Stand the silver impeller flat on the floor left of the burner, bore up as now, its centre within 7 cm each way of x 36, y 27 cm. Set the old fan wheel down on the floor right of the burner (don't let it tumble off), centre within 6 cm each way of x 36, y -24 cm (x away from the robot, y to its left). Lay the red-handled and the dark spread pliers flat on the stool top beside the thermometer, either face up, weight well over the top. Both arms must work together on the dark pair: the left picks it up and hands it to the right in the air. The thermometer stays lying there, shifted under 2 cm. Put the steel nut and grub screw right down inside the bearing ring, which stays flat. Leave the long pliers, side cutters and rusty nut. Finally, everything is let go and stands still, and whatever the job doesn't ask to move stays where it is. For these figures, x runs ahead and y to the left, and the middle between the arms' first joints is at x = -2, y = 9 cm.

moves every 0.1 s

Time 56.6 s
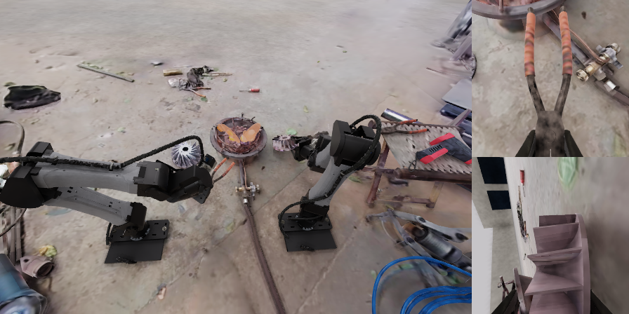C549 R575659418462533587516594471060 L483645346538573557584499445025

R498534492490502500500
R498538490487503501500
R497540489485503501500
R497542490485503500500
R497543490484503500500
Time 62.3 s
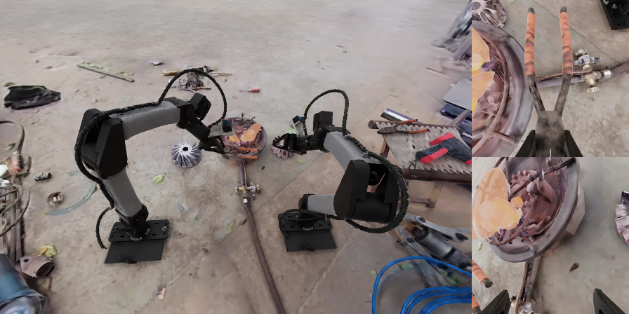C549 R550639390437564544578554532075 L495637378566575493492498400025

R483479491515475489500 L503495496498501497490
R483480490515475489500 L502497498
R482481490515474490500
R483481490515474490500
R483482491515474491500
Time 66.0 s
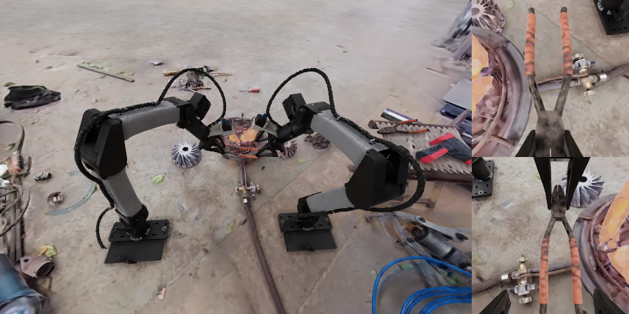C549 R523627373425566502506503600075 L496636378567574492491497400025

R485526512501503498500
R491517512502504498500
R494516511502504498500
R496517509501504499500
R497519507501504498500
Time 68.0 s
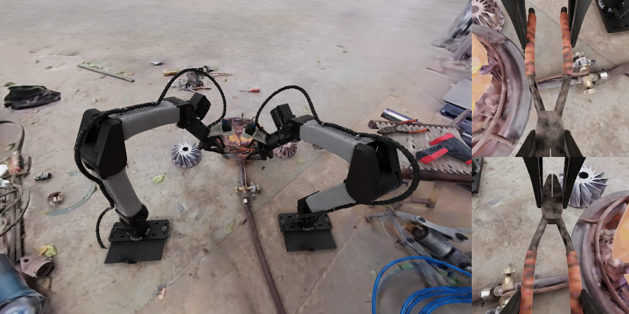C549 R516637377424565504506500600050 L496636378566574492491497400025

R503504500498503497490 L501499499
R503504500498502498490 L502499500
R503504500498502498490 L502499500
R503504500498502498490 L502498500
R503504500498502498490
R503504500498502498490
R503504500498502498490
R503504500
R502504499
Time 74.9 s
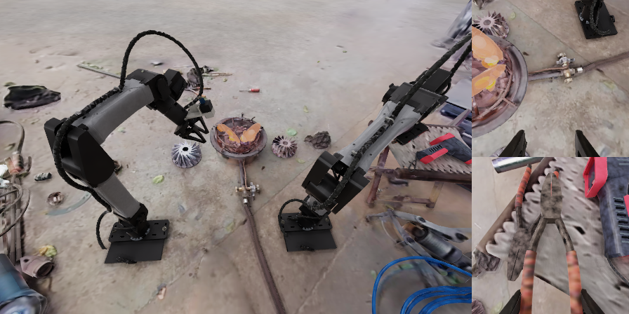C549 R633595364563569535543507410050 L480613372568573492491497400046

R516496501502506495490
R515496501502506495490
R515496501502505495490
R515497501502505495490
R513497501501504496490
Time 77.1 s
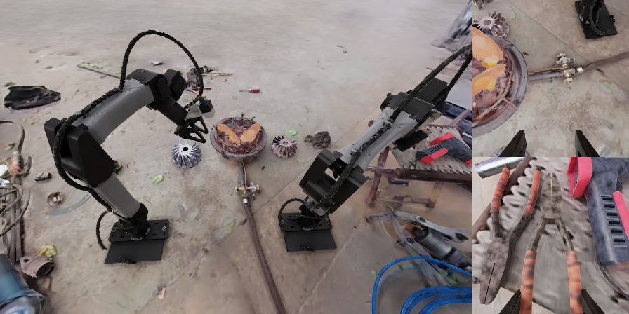C549 R639601362567568529535506407050 L480613372568573492491497400046

R508512500502497497490
R506505504502497496490
R504501506503496496490
R503502505502497497490
R501501504501497498490
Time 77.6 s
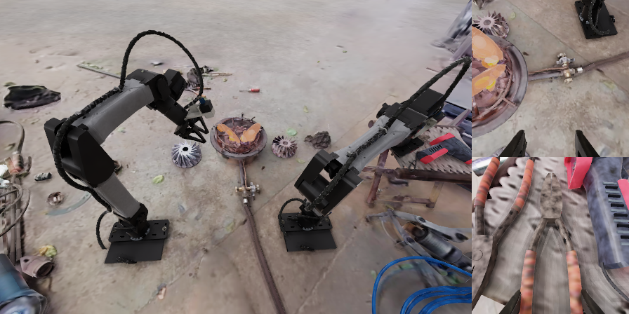C549 R640606361568567530535507407050 L480613372568573492491497400046

R501500504501497499490
R501500503500497499490
R500499503500497499490
R500499503500497499517
R500499502500497499517
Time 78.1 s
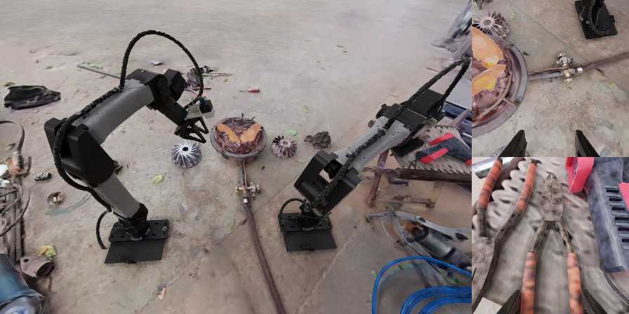C549 R641604362570564532536507407059 L480613372568573492491497400046

R500500502500498500513
R497508499498499504500
R491496497496499506500
R486479495496500506500
R481466492497500505500
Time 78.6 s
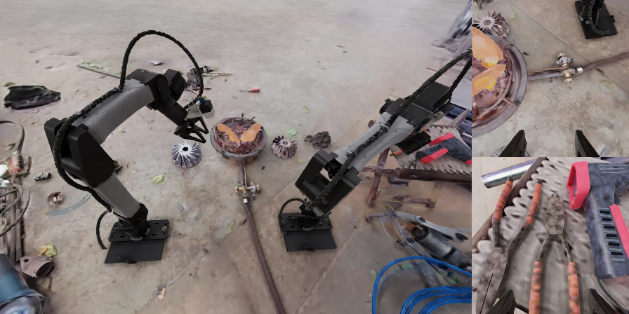C549 R641597362571562534538507408066 L480613372568573492491497400046

R477465488498500504500
R473478485496500506500
R473488485495501508500
R473492486494501509500
R474491485495501508500
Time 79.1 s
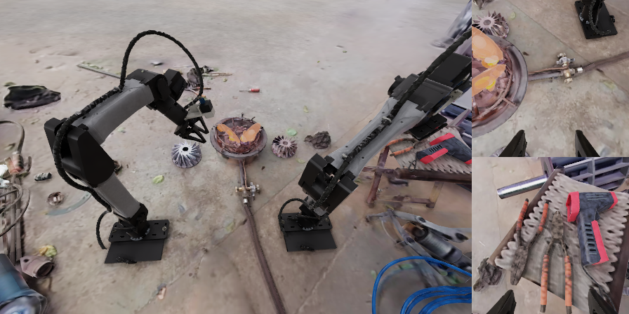C549 R633581359572560536540508409066 L480613372568573492491497400046

R481498487495502508500
R487506489496503507500
R492514493495503508500
R495514495496502507500
R496512496497502506500
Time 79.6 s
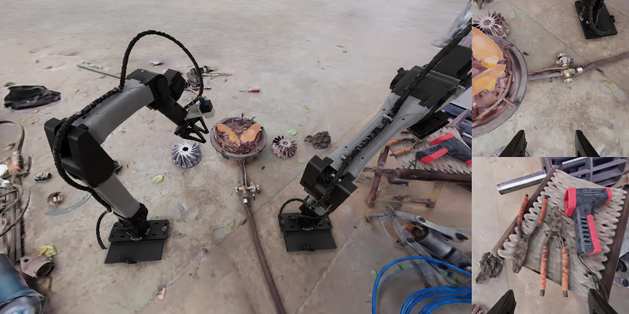C549 R630579357570562535539507408066 L480613372568573492491497400046

R496509496498502505500
R497507497498502504500
R498505498499502502500
R499502499
hold
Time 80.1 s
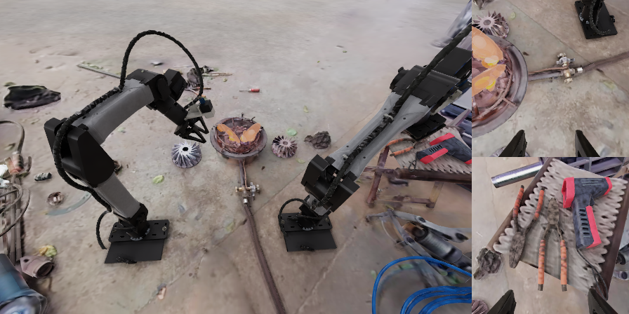C549 R629582356568566532537507407066 L480613372568573492491497400046

hold
hold
hold
hold
hold
hold
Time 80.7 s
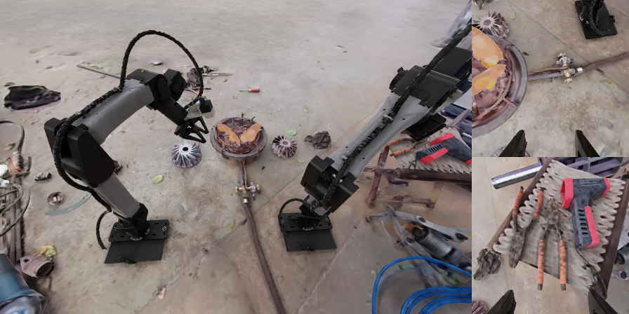C549 R629581356569565532537507407066 L480613372568573492491497400046

hold
hold
hold
hold
hold
hold
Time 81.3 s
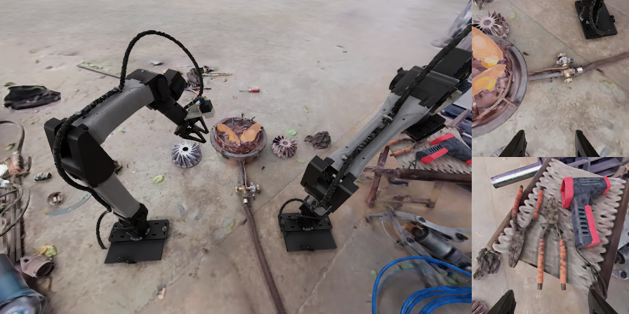C549 R629582356569565532537507407066 L480613372568573492491497400046

hold
hold
hold
hold
hold
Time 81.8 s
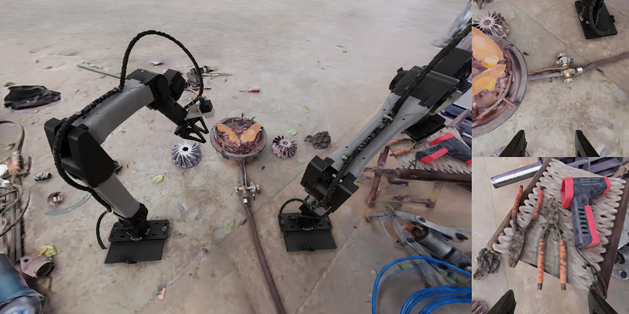C549 R629582356569565532537507407066 L480613372568573492491497400046

done
